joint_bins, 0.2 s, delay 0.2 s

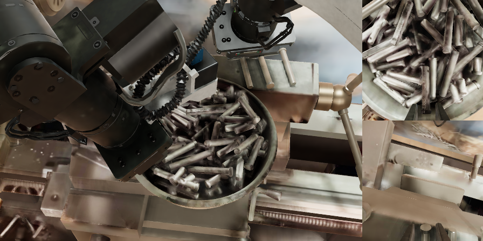R joints 29 110 110 -73 7 20, 382 -120 207, 33 4 -94, 13 -99 0, 23. L joints -57 93 96 -71 0 1, 197 2 242, 21 -33 -92, -85 -53 0, 19. Camera -65 -38 683, 56 1 -83, 0 -100 -2

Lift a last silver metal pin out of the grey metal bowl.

128 130 134 123 128 128 65 128 129 127 129 128 128 54
